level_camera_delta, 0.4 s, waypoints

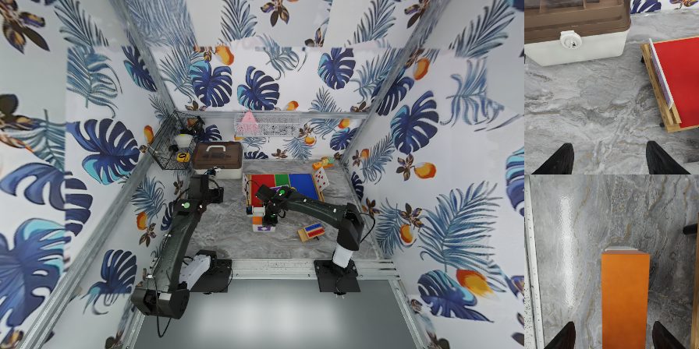R 20 753 313, -29 96 -3, 0 3 100, 62. L -215 629 408, 7 69 73, 100 1 -10, 59. Camera 899, 1 78 63, 100 -1 0

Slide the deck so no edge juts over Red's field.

R532444539504487503499 L500500500500500500501
